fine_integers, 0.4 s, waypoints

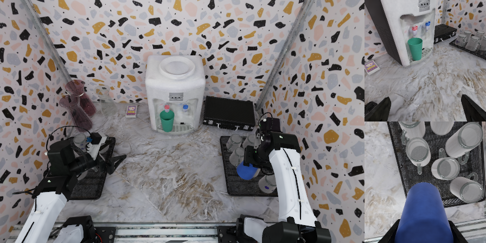R 228 -343 207, 26 -6 -96, -23 -97 0, 59. L 268 206 228, 68 -68 -29, -70 -72 4, 97. Camera -127 -31 872, 65 -3 -76, -1 -100 4
22833,-34309,20718,30611,-3614,4186,5913,26813,20569,22773,20448,-7987,14997,9708

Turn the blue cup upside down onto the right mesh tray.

22069,-34514,20063,30617,-3873,3888,4346,27133,20762,23711,20348,-8169,15296,9840
